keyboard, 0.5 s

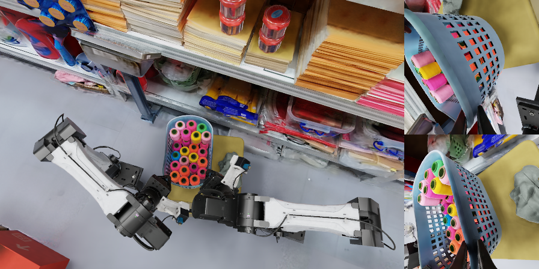R 21 792 157, -28 65 70, 70 64 -32, 15. L -115 792 137, 32 73 61, -53 67 -52, 14. Camera 705, -1 94 34, 100 1 0

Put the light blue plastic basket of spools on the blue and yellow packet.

R> d2 r10 w53 e3 j1 x15 L> d12 r10 w58 e7 x14
